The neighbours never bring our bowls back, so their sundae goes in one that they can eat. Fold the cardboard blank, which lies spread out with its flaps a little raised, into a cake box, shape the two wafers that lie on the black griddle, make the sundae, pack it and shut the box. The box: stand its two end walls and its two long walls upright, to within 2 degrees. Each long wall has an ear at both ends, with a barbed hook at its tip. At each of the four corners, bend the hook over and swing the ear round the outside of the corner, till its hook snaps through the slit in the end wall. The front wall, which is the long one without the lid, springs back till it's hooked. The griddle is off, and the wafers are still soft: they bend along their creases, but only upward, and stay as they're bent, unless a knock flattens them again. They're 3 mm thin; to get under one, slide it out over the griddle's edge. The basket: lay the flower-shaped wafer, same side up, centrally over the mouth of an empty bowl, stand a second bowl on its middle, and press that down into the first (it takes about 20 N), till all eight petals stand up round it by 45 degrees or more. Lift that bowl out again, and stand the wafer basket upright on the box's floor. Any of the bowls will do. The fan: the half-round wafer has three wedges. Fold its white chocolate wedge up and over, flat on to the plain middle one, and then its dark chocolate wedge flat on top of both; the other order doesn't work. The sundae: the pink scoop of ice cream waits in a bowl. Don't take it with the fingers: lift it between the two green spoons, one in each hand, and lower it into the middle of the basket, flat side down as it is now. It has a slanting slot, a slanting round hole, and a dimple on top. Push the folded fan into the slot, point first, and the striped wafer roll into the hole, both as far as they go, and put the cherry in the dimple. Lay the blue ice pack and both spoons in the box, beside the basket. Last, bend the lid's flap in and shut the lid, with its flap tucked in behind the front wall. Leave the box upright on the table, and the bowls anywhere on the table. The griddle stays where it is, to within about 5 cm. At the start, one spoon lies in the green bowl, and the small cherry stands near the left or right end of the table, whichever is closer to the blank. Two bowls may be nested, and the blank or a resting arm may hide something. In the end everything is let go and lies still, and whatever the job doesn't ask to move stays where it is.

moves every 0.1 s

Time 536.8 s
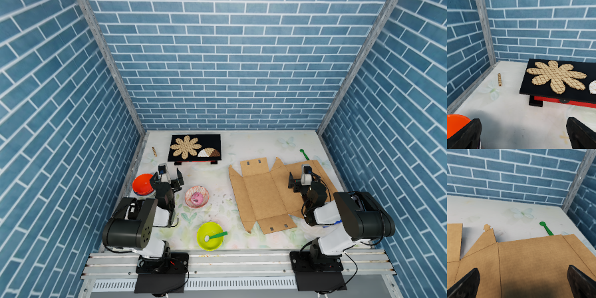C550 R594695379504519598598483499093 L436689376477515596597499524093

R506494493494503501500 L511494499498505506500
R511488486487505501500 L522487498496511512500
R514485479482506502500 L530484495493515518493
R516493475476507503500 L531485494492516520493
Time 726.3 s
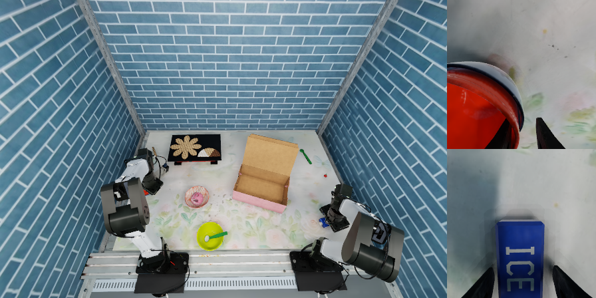C550 R628721329531594510529501404062 L419709357487599505587514452028

R506500504502501497486 L496501503501501501473
R505501500500502498486 L497499501501501501473
R503502498499502499493 L498499499500501501489
R503502497 L497499499499501501492
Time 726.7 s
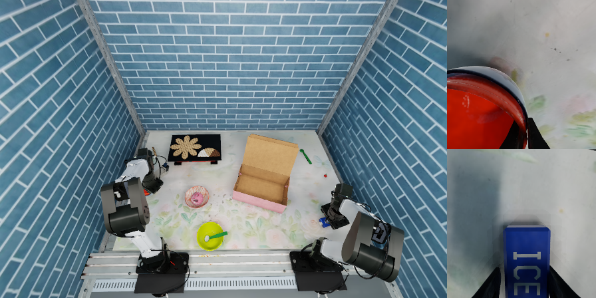C550 R629721331532594512529502404049 L418709358487599506586515452009

R503501497 L497500498499501501492
R503501497 L497500499499501501492
R502501497499501499483 L497499499
R502501497499501499483 L497499499
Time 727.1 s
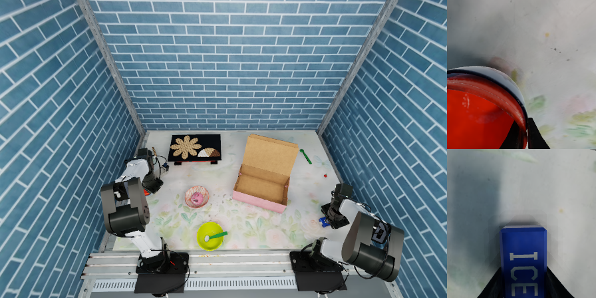C550 R629721331532594512529502404040 L418709358487599506586515452009

R502501497499501499491 L497499499
R503501497499501499493 L497499499
R503501497499501499493 L497499498
R502501497499501499493 L497499499
R502501497 L497496501500501501493
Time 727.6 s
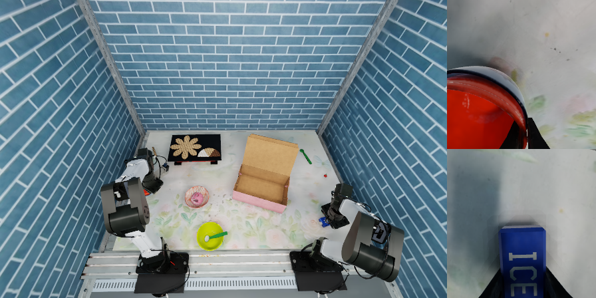C550 R629721331532594512529502404040 L418709358487599506586515451009

R502501497 L496493503501500501493
R504481500500501498490 L496481504502500501493
R505460504502501497490 L496469504503500502493
R505446504503501497490 L496461505504500502493
R506439505503501497490 L495457506505500503493
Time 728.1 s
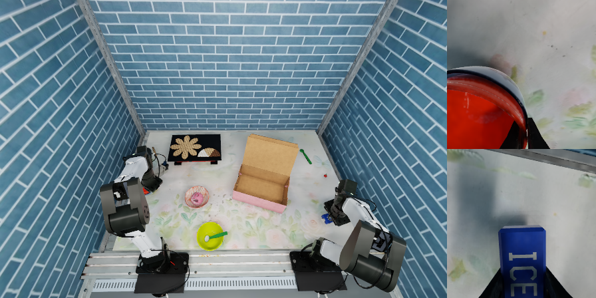C550 R629714332533593514529504404040 L418706358488599504586513451009

R489455503497496499490 L496458504505500503493
R473471501492491501490 L496459502505500503493
R462480504490487501490 L496461501505500503493
R473484501492492500490 L496467502505500503493
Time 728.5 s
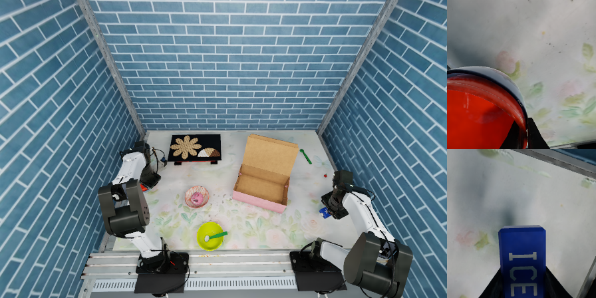C550 R621702336531594516540502409040 L418698358488599503586512451009

R477482504494493498490 L496467502506500503493
R475482507493492497490 L496465502506500503493
R470481510493489496490 L496462503506500503493
R469479512494488496490 L494463489506495503493
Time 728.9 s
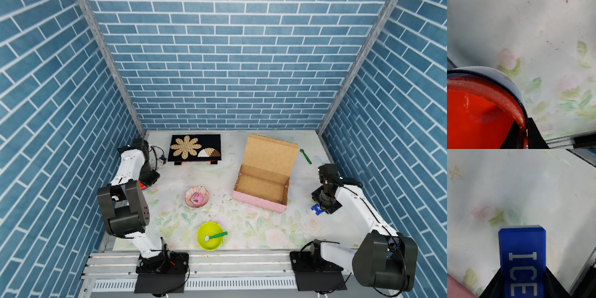C550 R610699339530594515553497415039 L418694358488599503586512451009

R470479511495489495490 L492466473505491503493
R471480509495490495490 L491470461503487503493
R470481510495489494490 L491479453502484503493
R469481511495488494490 L492488451501483503493
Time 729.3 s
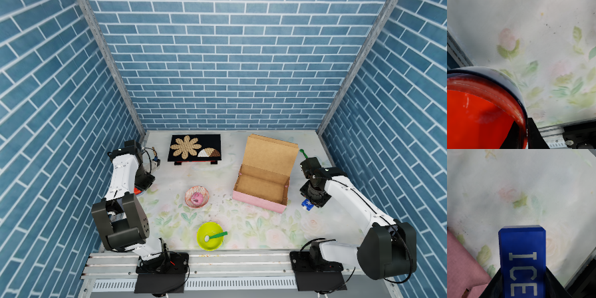C550 R598694343529594515565492425039 L417688348488599503591512461009

R472482510496489494490 L492493456501484504493
R471483511496488493490 L490499460502484504493
R470484511496487492490 L488505463504484505493
R473485511497488492490 L488507468505485506493
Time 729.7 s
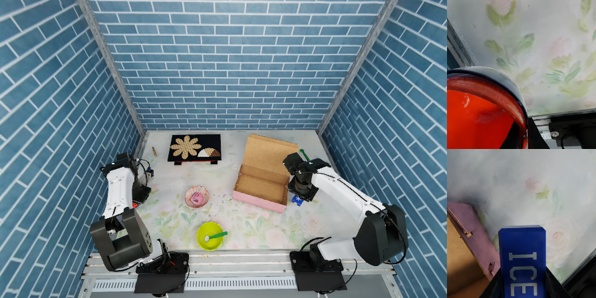C550 R586691348530594517576487437039 L415691334489599498596510476009

R473485512497487492490 L488511471505486506493
R473485512497486492490 L487514475506487507493
R474486511497486492490 L487515479505488507493
R474488511498485491490 L488515483505491506493
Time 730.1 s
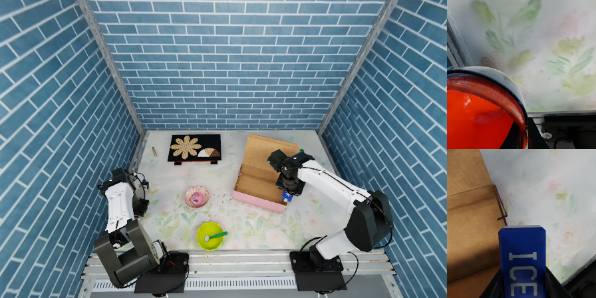C550 R574689352531593519584483449039 L414699323489599496599510488009

R477489510498486491490 L488511491505493505493
R479490510498487491490 L487509495506495505493
R484491509499489492490 L489506498505497505493
R489492507499490492490 L491501502505499505493
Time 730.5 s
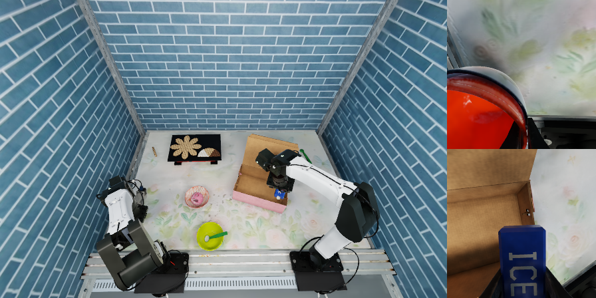C550 R565689354532592522589479459039 L413704319489599495599510495009

R492492505499491492490 L493496504505500505493
R493492505499492493490 L493493505505500506493
R494493505499493493490 L493493504505500505493
R496493504499494494490 L494493503504500505493
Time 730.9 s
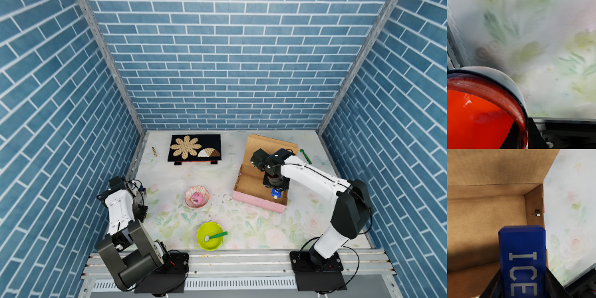C550 R562689356533592523591476465039 L412704320488599497599511495009

R496494504500494494490 L495494503504500504493
R496494504500494494490 L495494502504500504493
R496494504500494494490 L495494502504500504493
R498493504500495494490 L495494502503500505493
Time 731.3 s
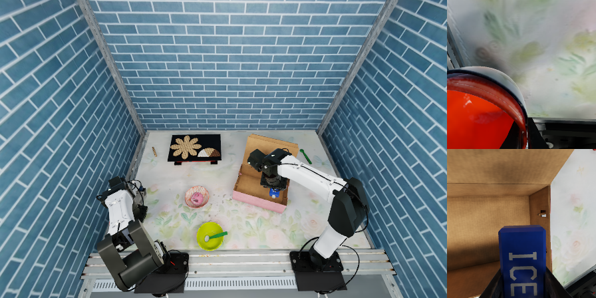C550 R559689356533591524592475469039 L412704320489599497599511495009

R501493502500496495490 L495494503503500505493
R503493502500497495490 L495494503503500505493
R503493501500498495490 L495494503504500504493
R503493501500498495490 L495493503504500504493
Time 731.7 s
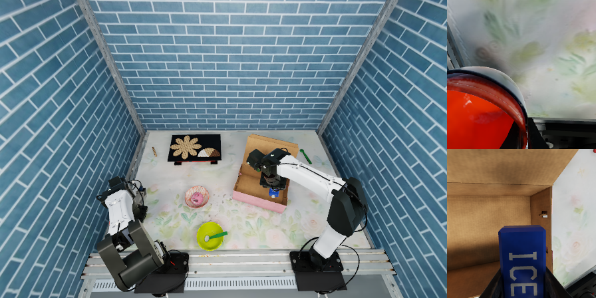C550 R559689356534591524592474470039 L412704320489599497599511495009

R503493501500498495490 L495494503504500504493
R503493501500498496490 L495494503503500505493
R503493501500498496490 L495493503503500505493
R503493501500498496490 L495493503503500505493
R503493501500498496490 L495494503504500504493
R503493501500498496490 L495494503504500504493
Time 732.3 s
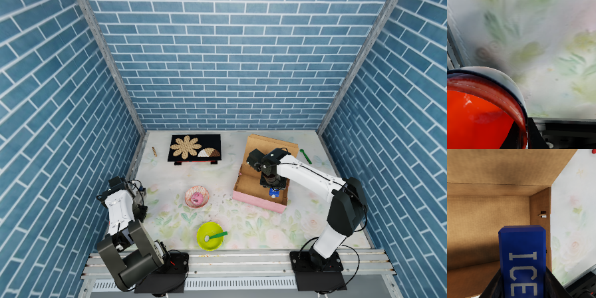C550 R559688357534591525592474470040 L412704320489599497599511495009

R503495501500498496490 L495494503503500504493
R502497501500499497490 L495494503503500504493
L495493502503500505493
L495493503503500504493
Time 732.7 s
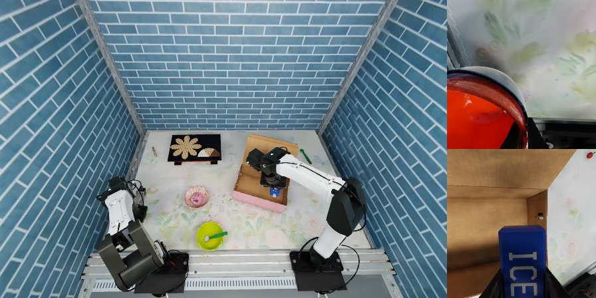C550 R560687357536590525591472471040 L412704320489599497599511495009

L495494503503500504493
L495493503504500504493
L495494503503500504493
L495494503503500504493
L495493503503500505493
L495493503503500504493
L495494503503500504493
L495494503503500504493
L495494503503500504493
L495494503503500504493
R505515502 L495494503504500505493
R509529504499500499490 L494495503504500505493
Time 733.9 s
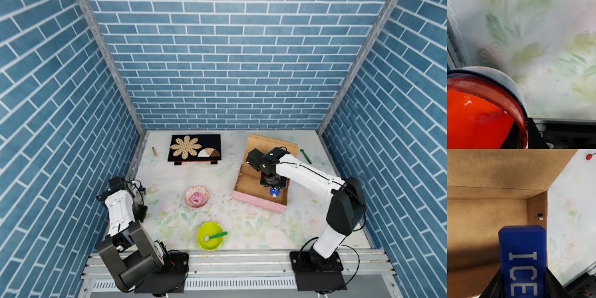C550 R560688357537590525591471472040 L412704320487599498599512495009

R510533504 L494496503503500505493
R510537506 L497503501500500501493
R508539511 L500509499497500498493
R508539510 L501511498497500498493
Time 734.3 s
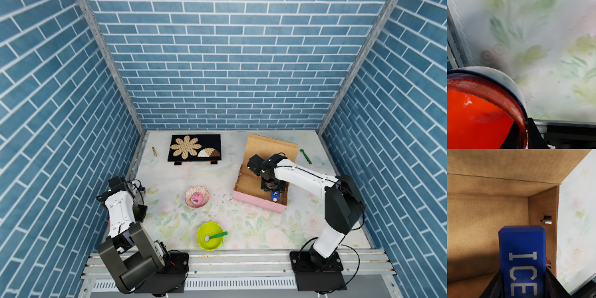C550 R563699357538589523591468473040 L412704321487599499599513495009

R506537510 L500512498
R504533509503501502490 L499511499
R506538507503502501490 L498510501
R507537506 L498507502
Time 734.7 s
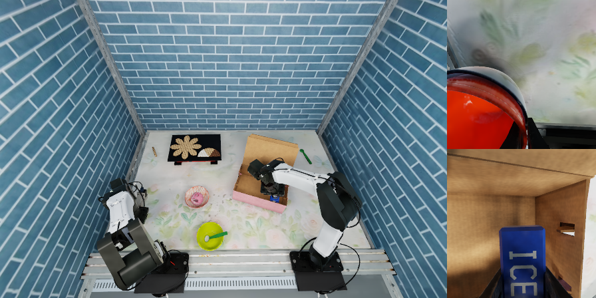C550 R564709358539589523591468473040 L412707320488599497599511495009

R505532507502501502490 L498505502
R505530508503501502490 L498502502500500501523
R506531506502501502490 L498502501500500501523
R505523504 L499502500500500500517
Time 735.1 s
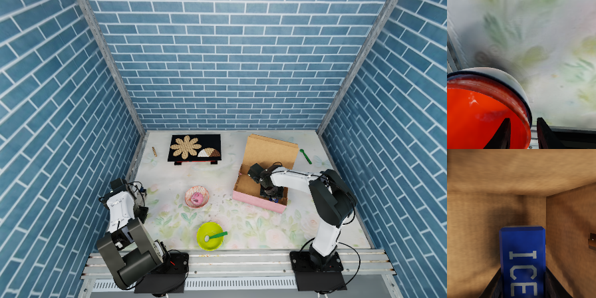C550 R565717359538589524591468473040 L411708321487599498599513495030

R504514504 L500502498
R503507503502502501514 L502502496
R504505502501502501511 L504502495497500498500
R505505500500502501508 L504488499500500500500
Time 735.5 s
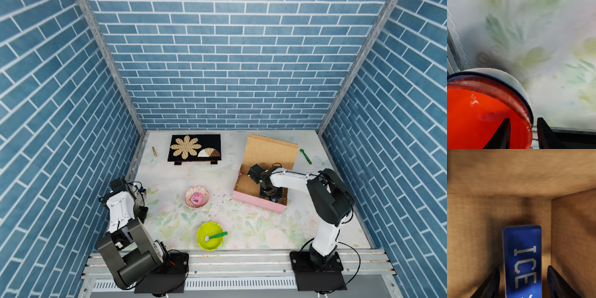C550 R565718360538589525591469473051 L411708321487599499599513495030

R505505499 L503474504502501502500
R500491500501501502500 L504472501500500501500
R495477500503501503500 L506476497498500499500
R492468501503501503500 L509488489494499496500
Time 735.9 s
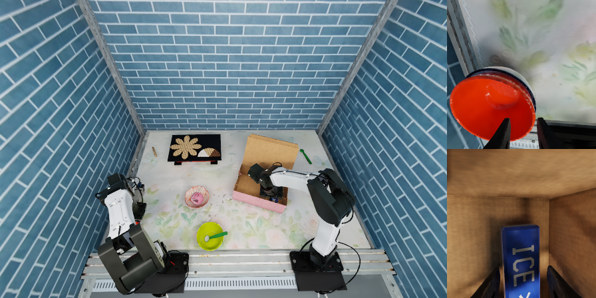C550 R565716361538589525591469473050 L411700322485599501599515495030

R492457498504501504500 L509495488494499495500
R493453493503502503500 L507497491495499497500
R498463489 L504497495497499498500
R499463485 L503498497
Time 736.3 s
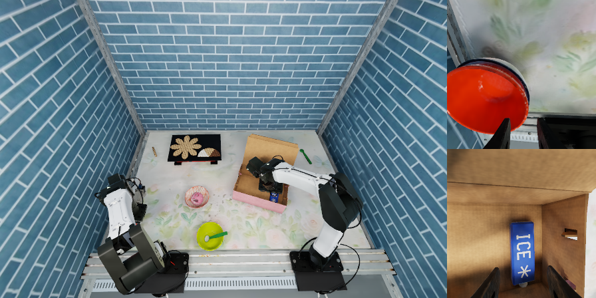C550 R561704361535589529592472473050 L412700320487599497599513495030

R499463482498502501500 L502497498
R497457480499502502500 L502498499
R513463484500499504500 L501498499
R531473486499495506500 L501498499
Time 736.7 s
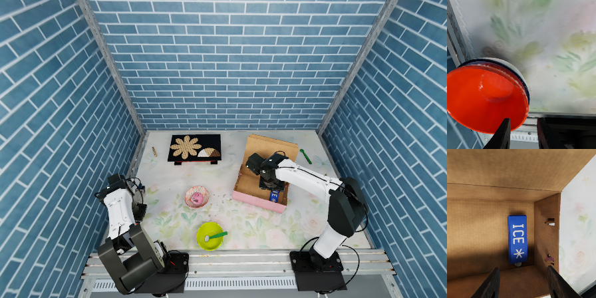C550 R561692358534589531593474474050 L412700320487599497599513495030

R544483487498491506500 L501498499
R535493490497492505500 L502498499
R528500496498490506494 L502498499
R527505500499488507494 L502498499
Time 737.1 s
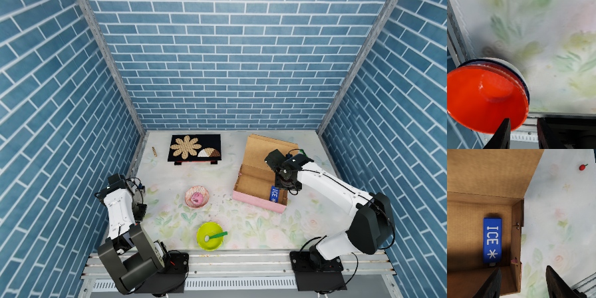C550 R574687356531590532595475480046 L412700320487599497599513495030

R535507501499487509500 L501498499
R538502503501487510495 L501498499
R533500507503484510495 L501498499
R531502509504483510500 L502499499
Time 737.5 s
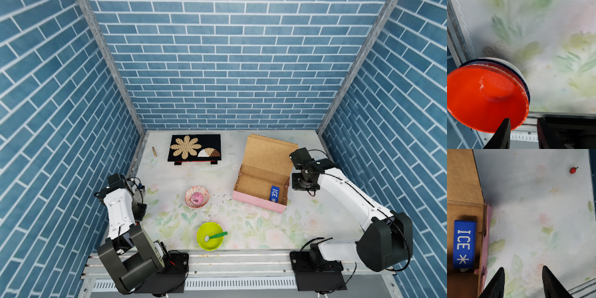C550 R590687355525591532597479485040 L412700320487599498599513495030

R529504514503482510495 L501499499
R528504519504481510495
R526504525505480510500
R513504522505482509500
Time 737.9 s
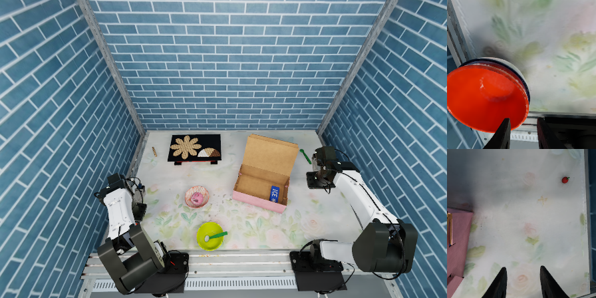C550 R604688358517593533599484494036 L412699320487599497599513495030

R510504528505483509500
R510502536506483509500
R517499545508485509500
R512496539510488507500
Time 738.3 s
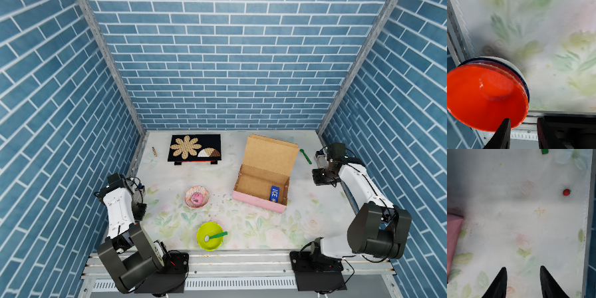C550 R611691365509594532599489505036 L412699320488599497599512496030

R507496541510488507500
R506498543510488508500
R510500551509488508500
R508500540509491507500
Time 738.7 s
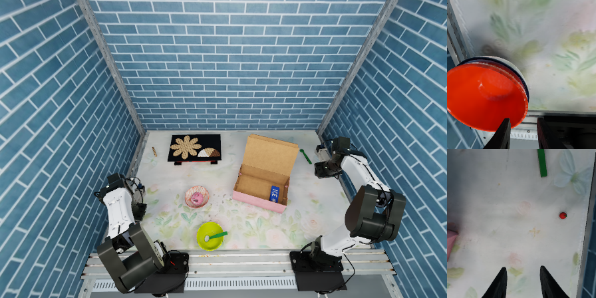C550 R615692374504594535599492512036 L413699320488599496599512496030

R506500539508491508495
R507499541508490508495
R511501546507490509500
R510506546506490509500
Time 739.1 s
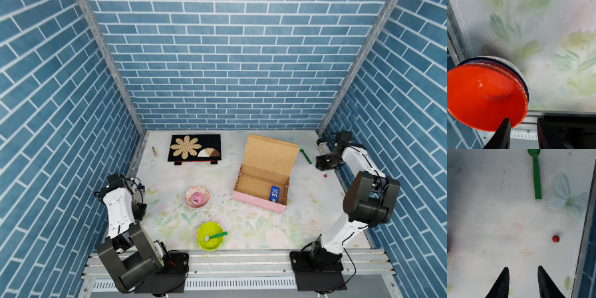C550 R620694387498593537598494520031 L413699320488599496599512496030

R507508545506490510500
R505507545506489510500
R500507546506492509500
R496509546505494507500
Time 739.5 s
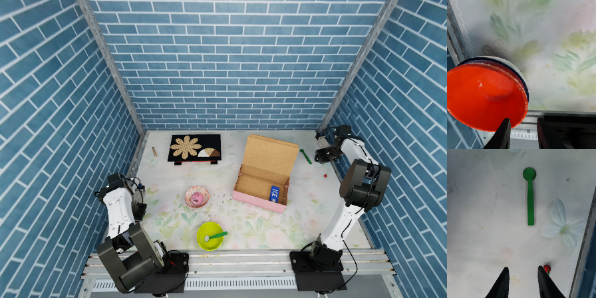C550 R624697399493592537597497526031 L413699320488599496599512496030

R493509539504496507500
R492511540503497506500
R489512538503497506500
R490512537503498506500
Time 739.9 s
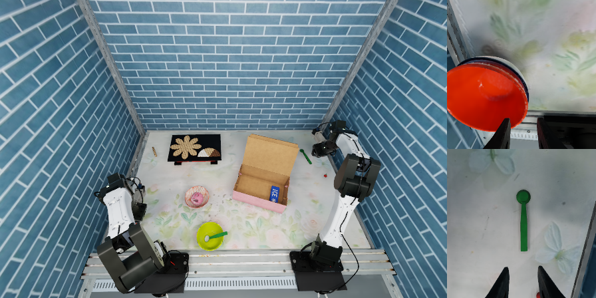C550 R625702413491592538596497529031 L413699320488599496599512496030

R491509524502499506500
R493507520502500506500
R494506518502500506500
R494506520503500505500
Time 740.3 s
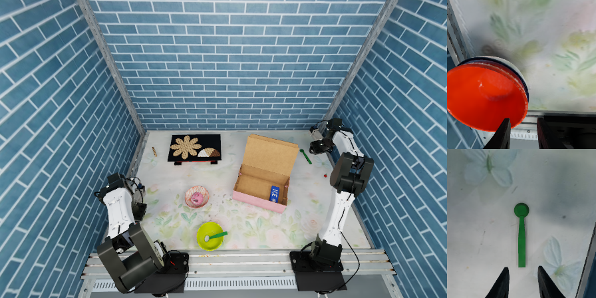C550 R625704419491592539596497529031 L413699320488599496599512496030

R493508518503499505500
R493508514502499506500
R494506513502499505500
R494504514502500505500
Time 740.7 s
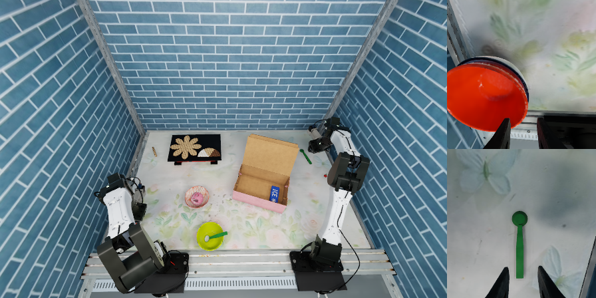C550 R625706422491592538596497529031 L413699320488599496599512496030

R494505513502500505500
R493506513502500505500
R493506509502499505500
R494505507502500505500
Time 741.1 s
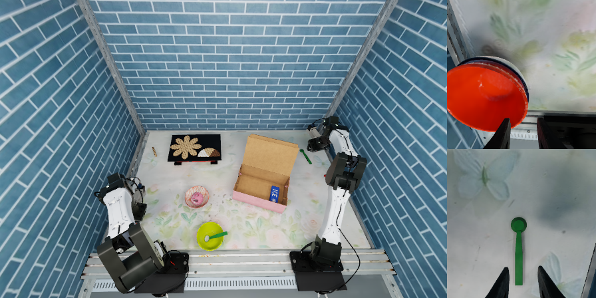C550 R624706424491592538596498529031 L413699320488599496599512496030

R494503506502500505500
R495502506503500505500
R495502506503499505500
R494503506502499505500
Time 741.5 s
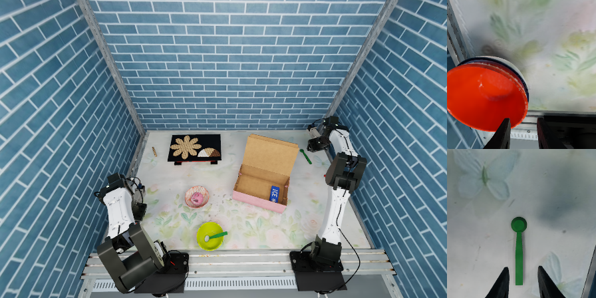C550 R624706424491592538596498529031 L413699320488599496599512496030

R494503506502499505500
R494503506503499505500
R494503505503499505500
R494503505503499505500
R494504505503499505500
R494504505503499505500
R494503505503499505500
R494504505503499505500
R494504505503499505500
R494504505503499505500
R494503505503499505500
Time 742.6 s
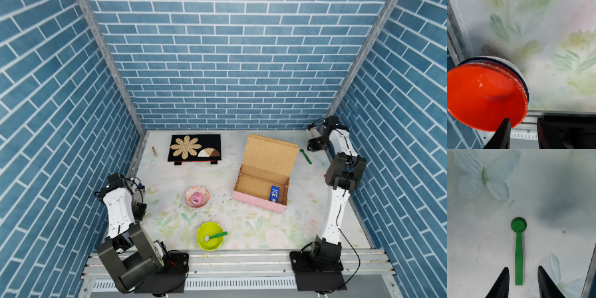C550 R624706424491592538596498529031 L413699320488599496599512496030

R494504505503499505500
R494503505502499505500
R494502505502499505500
R494502504502499505500
R494502504502499505500
R494502504502500505500
R494501504502499505500
R494502504502499505500
R494502504502499505500
R492515505502501506500 L502506499501500501500
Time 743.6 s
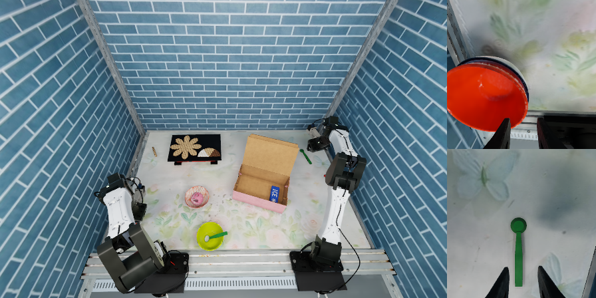C550 R624707425491592539596498529031 L413699320488599496599512496030

R490529505502502507500 L503512499502500502500
R491538505501503507500 L503515499502500503500
R493535507502503505500 L502514499503499504500
R494527512504502504500 L499512501503499503500
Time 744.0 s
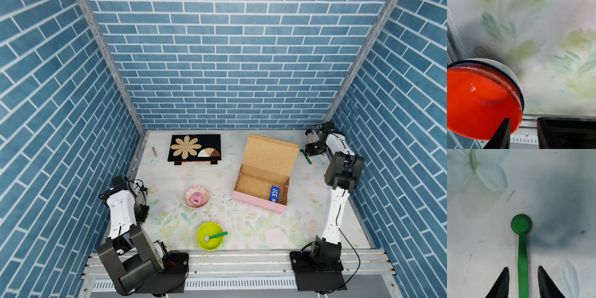C550 R624717424490593536597500526031 L414703320487599497599513494030

R495524511505501504500 L498511500502499502500
R496520509504500504500 L497512499
R496517506503500504500 L498513498
R496514506503500504500 L498513497500499500500
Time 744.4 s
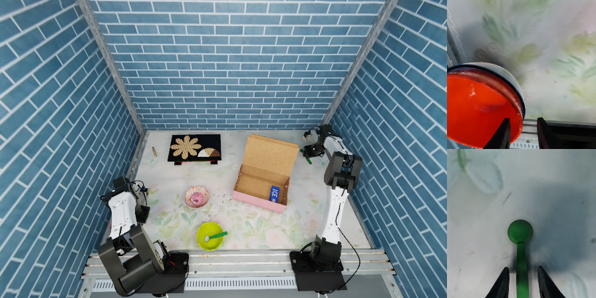C550 R624721425490592538597500525031 L414705320486599498599514495030

R495512504502500504500 L498513497
R495513503502500504500 L498510497
R495514502501500504500 L499508497
R495514501501500504500 L499502500501500500500
